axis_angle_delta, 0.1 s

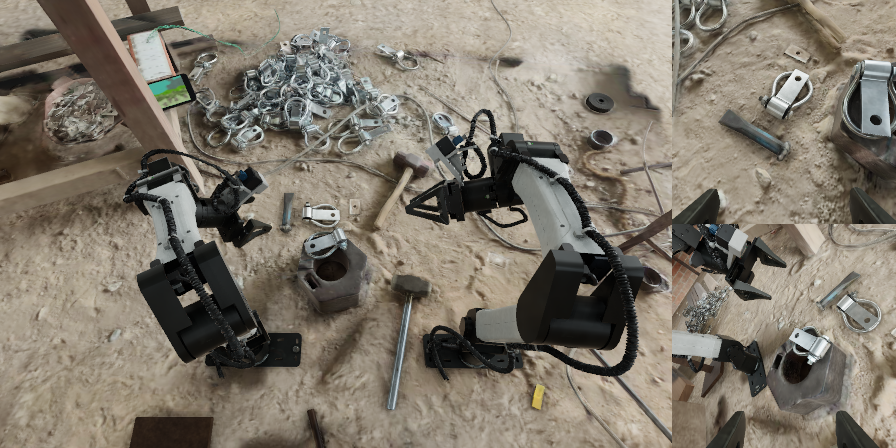R 216 -92 232, 6 92 -39, 68 -32 -65, 55. L 247 224 153, 41 -63 -66, -86 -51 -5, 80. Camera -179 47 816, 52 1 -86, 1 -100 -1

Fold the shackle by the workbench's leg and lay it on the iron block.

right position: 0.0 0.0 0.0; rotation: -0.44 -0.90 0.02 0.2; gripper: 5.6
left position: -0.8 1.0 -0.5; rotation: 0.40 0.91 -0.09 5.6
